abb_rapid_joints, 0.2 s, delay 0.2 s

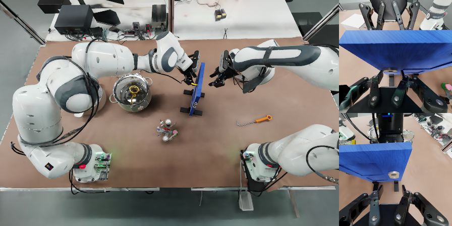R joints 35 -9 -7 -147 53 151 -92, 426 -231 218, 11 53 -84, 98 -21 -1, 58. L joints -41 39 -13 -87 -32 141 75, 443 -132 190, -15 -55 -82, -97 23 2, 57. Camera -51 22 935, 35 1 -94, 0 -100 -1
T_ROB_R: MoveAbsJ [35.4,-8.7,-6.9,-146.7,52.9,150.9,-92.0], vmax, fine, tool0;
T_ROB_R: g_MoveTo 58.4;
T_ROB_L: MoveAbsJ [-41.1,38.6,-13.0,-86.7,-31.9,141.4,75.1], vmax, fine, tool0;
T_ROB_L: g_MoveTo 57.1;

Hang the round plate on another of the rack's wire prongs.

T_ROB_R: g_MoveTo 58.1;
T_ROB_L: MoveAbsJ [-42.9,38.8,-11.4,-86.2,-29.9,142.2,72.4], vmax, fine, tool0;
T_ROB_L: g_MoveTo 57.7;
